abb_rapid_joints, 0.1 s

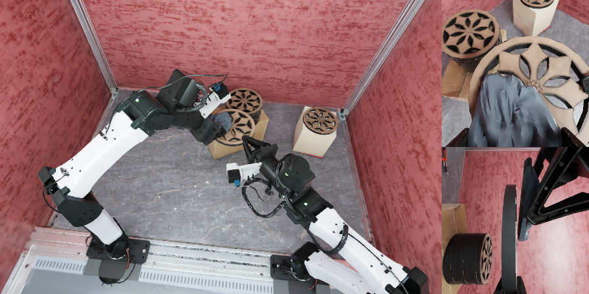R joints 41 51 39 13 0 -90, 266 -77 325, 76 65 0, 0 1 100, 9. L joints -42 91 111 -64 6 5, 295 15 350, 47 -55 -69, -76 -65 0, 74. Camera -159 -31 904, 56 3 -83, 10 -99 3
T_ROB_R: MoveAbsJ [40.5,51.4,38.8,12.5,0.1,-90.1], vmax, fine, tool0;
T_ROB_R: g_MoveTo 9.3;
T_ROB_L: MoveAbsJ [-41.7,91.4,111.3,-63.5,6.3,5.4], vmax, fine, tool0;
T_ROB_L: g_MoveTo 73.6;

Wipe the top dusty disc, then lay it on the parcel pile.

T_ROB_R: MoveAbsJ [40.5,51.4,38.8,13.3,0.0,-90.1], vmax, fine, tool0;
T_ROB_R: g_MoveTo 0.0;
T_ROB_L: MoveAbsJ [-42.4,90.6,105.8,-58.6,5.7,4.8], vmax, fine, tool0;
T_ROB_L: g_MoveTo 32.2;
